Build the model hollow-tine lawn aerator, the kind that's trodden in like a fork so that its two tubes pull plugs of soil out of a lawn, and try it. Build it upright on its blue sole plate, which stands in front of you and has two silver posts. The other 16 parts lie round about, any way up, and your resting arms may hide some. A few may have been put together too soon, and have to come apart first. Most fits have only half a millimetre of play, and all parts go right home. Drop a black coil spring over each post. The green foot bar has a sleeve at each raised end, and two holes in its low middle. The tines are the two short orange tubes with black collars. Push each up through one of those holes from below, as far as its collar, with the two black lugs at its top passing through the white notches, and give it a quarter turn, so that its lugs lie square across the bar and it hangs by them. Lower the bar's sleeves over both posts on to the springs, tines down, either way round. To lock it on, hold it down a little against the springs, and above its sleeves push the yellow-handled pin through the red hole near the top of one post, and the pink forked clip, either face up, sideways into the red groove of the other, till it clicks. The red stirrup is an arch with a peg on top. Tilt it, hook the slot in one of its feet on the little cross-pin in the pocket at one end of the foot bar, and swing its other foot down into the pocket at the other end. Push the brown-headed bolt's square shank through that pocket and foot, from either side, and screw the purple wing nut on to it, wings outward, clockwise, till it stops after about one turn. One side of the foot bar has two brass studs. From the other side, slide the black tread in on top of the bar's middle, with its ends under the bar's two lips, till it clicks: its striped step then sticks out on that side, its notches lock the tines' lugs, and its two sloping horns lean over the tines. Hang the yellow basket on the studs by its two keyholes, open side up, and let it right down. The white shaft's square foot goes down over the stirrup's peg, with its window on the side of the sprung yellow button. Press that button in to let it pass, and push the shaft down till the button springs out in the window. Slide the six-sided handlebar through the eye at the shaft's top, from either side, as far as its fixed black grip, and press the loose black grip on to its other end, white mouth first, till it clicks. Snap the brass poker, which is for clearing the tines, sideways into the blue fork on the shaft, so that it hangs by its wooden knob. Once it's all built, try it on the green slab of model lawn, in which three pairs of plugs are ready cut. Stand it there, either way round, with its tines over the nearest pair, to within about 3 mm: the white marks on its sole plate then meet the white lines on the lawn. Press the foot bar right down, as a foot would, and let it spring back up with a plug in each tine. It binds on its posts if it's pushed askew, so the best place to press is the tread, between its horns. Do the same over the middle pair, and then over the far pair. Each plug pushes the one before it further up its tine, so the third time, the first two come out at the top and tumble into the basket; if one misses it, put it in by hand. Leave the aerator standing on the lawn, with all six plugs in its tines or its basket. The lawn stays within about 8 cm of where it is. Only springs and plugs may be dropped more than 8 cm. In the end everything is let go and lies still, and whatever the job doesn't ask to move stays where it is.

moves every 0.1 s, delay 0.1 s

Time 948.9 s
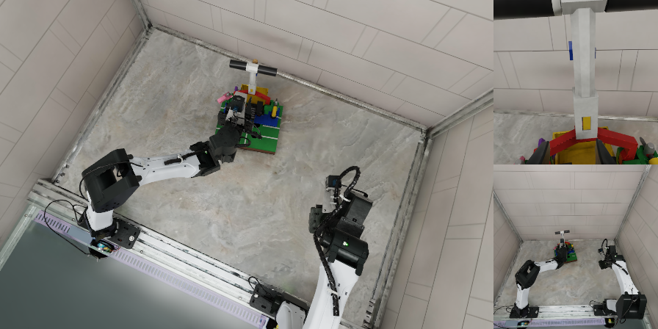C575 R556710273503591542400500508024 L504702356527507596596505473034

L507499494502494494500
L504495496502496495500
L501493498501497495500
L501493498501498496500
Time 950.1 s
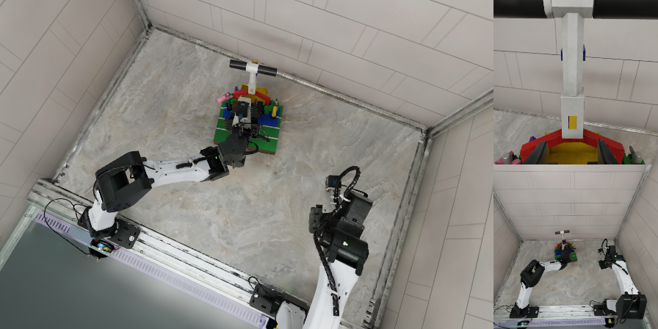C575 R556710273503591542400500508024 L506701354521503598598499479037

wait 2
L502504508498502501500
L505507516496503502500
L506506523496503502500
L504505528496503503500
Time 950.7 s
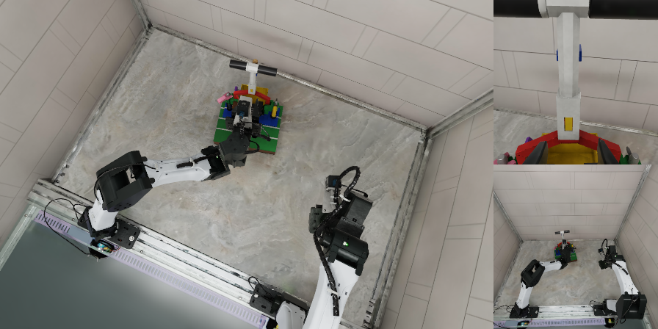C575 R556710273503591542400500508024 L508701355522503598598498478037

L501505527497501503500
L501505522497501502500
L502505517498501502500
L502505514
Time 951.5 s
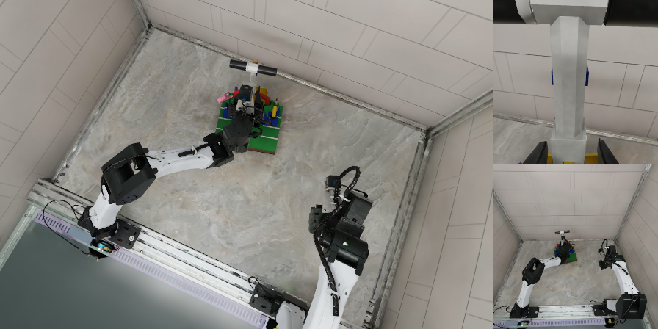C575 R556710273503591542400500508024 L509701365522505597598497478037

L498503505
L498502505
L498502504
L499501503
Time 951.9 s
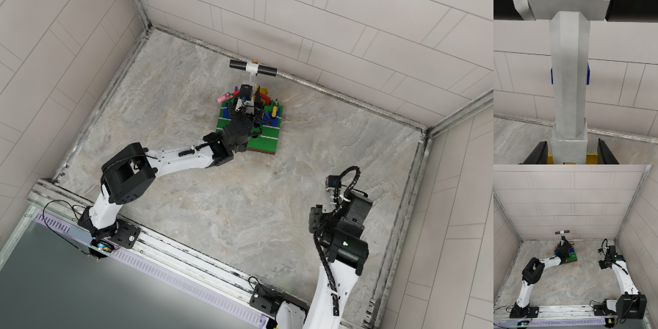C575 R556710273503591542400500508024 L509702365522506597597498478037

hold
hold
hold
L500500500500500500463
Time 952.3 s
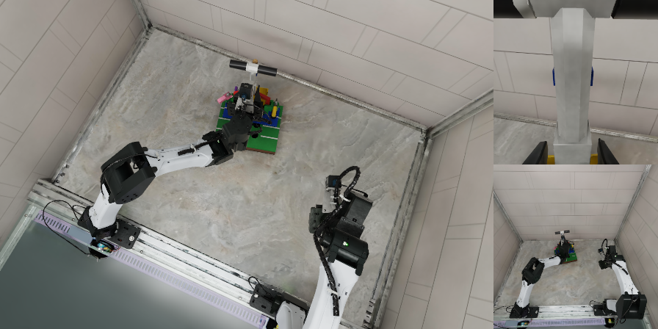C575 R556710273503591542400500508024 L509702366523507597597499477037

L500500500500500499463
L500500500500500500478
L499500500500499500478
L499500500500499500478
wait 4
L499490499503499497490
L499480498506497494490
L499476499507497493490
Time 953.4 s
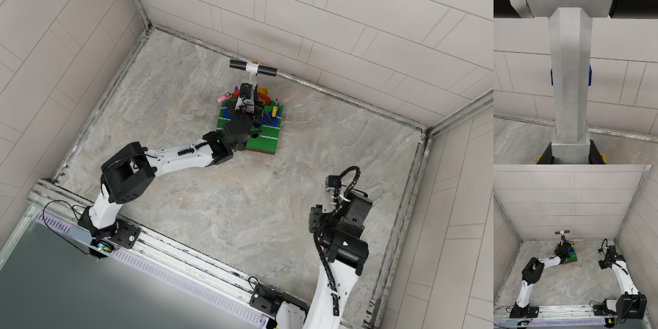C575 R556710273503591542400500508024 L509702366523507597597499477022

L499472499508497492490
L499473499507498492490
L499473499506498492490
L499477499506499493490
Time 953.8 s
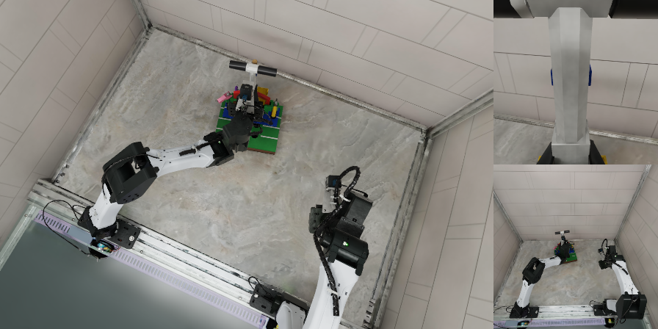C575 R556710273503591542400500508024 L509702366521505598598499479022

L500480499505499494490
L500484499505499495490
L500487499504499495490
L500490499504499496490
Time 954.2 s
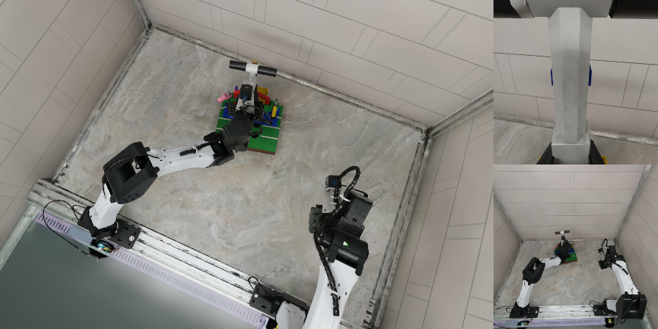C575 R556710273503591542400500508024 L509702366521505598598499479022

L500493499503499497490
L500496499502499498490
L500499500
L500500498
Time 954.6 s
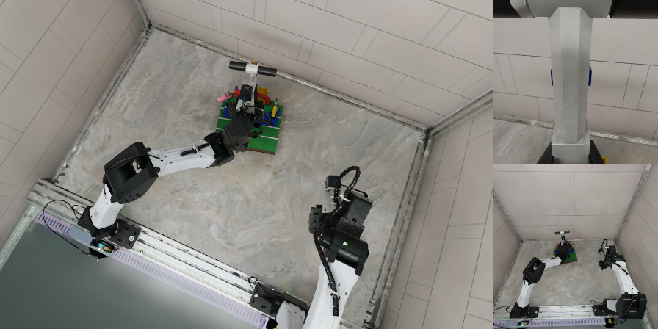C575 R556710273503591542400500508024 L509702366521504598598499479022

L500502497502500499490
L500502497
L500502497
L500502497
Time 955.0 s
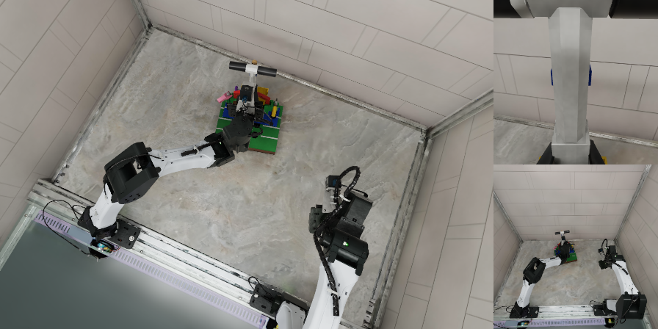C575 R556710273503591542400500508024 L509702366520504598598499480022

L500502497
L500502498
L500502498
L500502499
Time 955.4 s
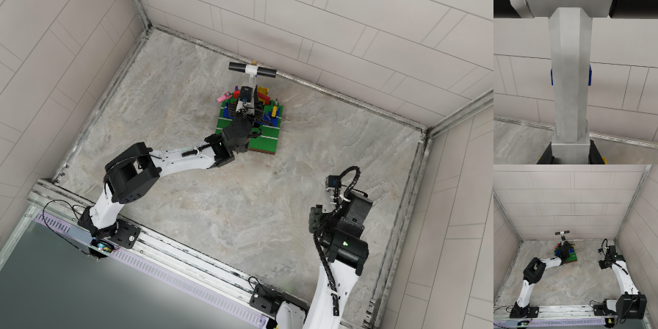C575 R556710273503591542400500508024 L508702365520502598598499480022

L500502499
L499502500
L500502500
L500502500
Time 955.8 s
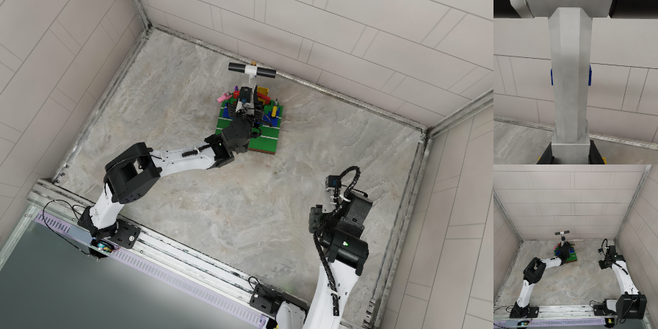C575 R556710273503591542400500508024 L508702365520501598598498480022

L500502500
L500502500
L500502500
L500502500
L499496500499499500490
L498491500500499499490
L498485500501499497490
L497479500501499496490
L497474500502499495490
L497469500502499494490
L497469500502499494490
L497469500502499494490
L498473499502499495490
L498477499502499496490
L497481500501499497490
